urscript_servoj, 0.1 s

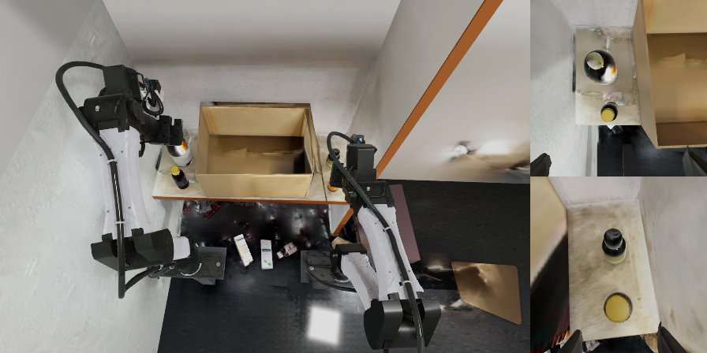R joints 5 49 42 -42 7 8, 257 -227 532, 66 -6 -75, -10 -100 -1, 50. L joints 13 76 98 -85 6 12, 268 274 674, 46 1 -89, -1 -100 -1, 92. Camera -154 -14 1269, 46 3 -89, 4 -100 -1
servoj([0.0825, 0.8626, 0.7266, -0.7285, 0.1198, 0.1450]) # right
rq_move(115) # right
servoj([0.2257, 1.3276, 1.7040, -1.4807, 0.1057, 0.2160]) # left
rq_move(0) # left

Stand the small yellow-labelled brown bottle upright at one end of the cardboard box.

servoj([0.0741, 0.8606, 0.7134, -0.7167, 0.1146, 0.1368]) # right
rq_move(118) # right
